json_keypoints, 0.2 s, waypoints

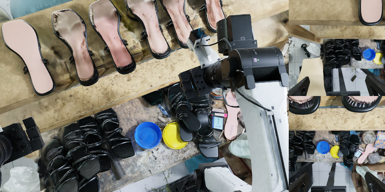R 250 -242 507, 40 3 -92, -3 -100 -4, 95. L 275 223 548, 42 0 -91, -1 -100 0, 95. Camera 60 4 1056, 35 -16 -92, -41 -91 0
{"right": {"points": [202.0, -245.5, 617.1, 251.1, -185.1, 509.3, 248.0, -299.6, 504.6]}, "left": {"points": [224.3, 223.2, 656.7, 274.2, 165.9, 547.6, 275.1, 280.5, 548.0]}}

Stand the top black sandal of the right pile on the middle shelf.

{"right": {"points": [196.5, -261.1, 583.0, 250.7, -196.2, 480.3, 254.0, -310.6, 473.8]}}
